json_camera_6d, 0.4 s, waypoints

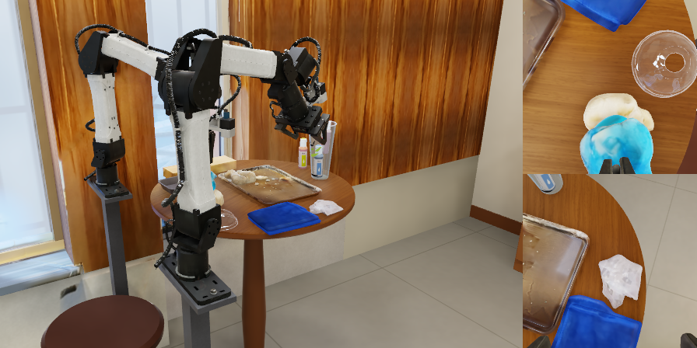R 121 -93 1203, 39 58 72, 78 20 -59, 79. L -142 -38 1278, 34 93 16, -42 30 -86, 5. Camera 518, 0 -95 -32
{"right": {"position": [0.121, -0.093, 1.203], "rotation": [0.486, -0.790, 0.373, 0.782, 0.203, -0.589], "gripper": 0.079}, "left": {"position": [-0.142, -0.038, 1.278], "rotation": [0.841, -0.228, -0.490, -0.419, 0.299, -0.857], "gripper": 0.005}}

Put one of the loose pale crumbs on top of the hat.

{"right": {"position": [0.121, -0.093, 1.203], "rotation": [0.486, -0.791, 0.372, 0.782, 0.203, -0.589], "gripper": 0.080}, "left": {"position": [-0.147, -0.023, 1.286], "rotation": [0.858, -0.182, -0.480, -0.419, 0.292, -0.860], "gripper": 0.001}}
